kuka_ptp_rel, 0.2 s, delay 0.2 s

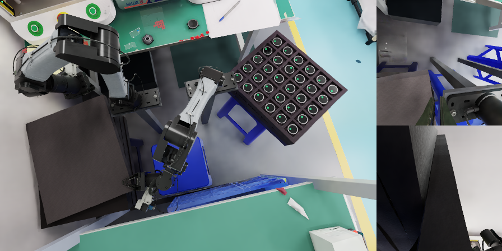R joints 143 159 73 83 62 -88, -307 256 -41, 15 99 -3, -1 3 100, 29. L joints 81 77 46 -72 16 77, 67 301 68, 24 -26 -94, 7 -96 28, 9. Camera -314 -27 799, 21 -1 -98, -21 -98 -4

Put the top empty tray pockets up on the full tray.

R: PTP_REL {A1 -0.01, A2 -2.62, A3 -1.48, A4 1.25, A5 -0.01, A6 -1.08}
R: GRIP(0.0)
L: PTP_REL {A1 -7.23, A2 -1.25, A3 -1.45, A4 1.74, A5 2.51, A6 -1.19}
L: GRIP(22.3)
